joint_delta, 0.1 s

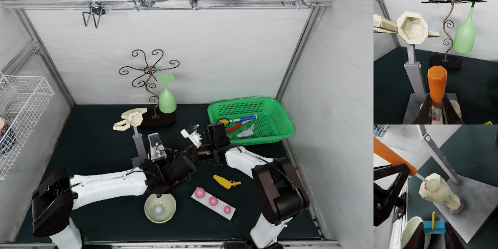R joints 21 96 54 -2 -59 1, 311 -35 156, 5 93 -36, 74 -28 -61, 27. L joints -63 100 71 -29 -74 -57, 315 49 211, 92 31 -24, 32 -95 0, 16. Camera -140 -65 878, 65 0 -76, -1 -100 0

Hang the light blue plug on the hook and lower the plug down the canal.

R500500500500500500473 L495497510516495492484
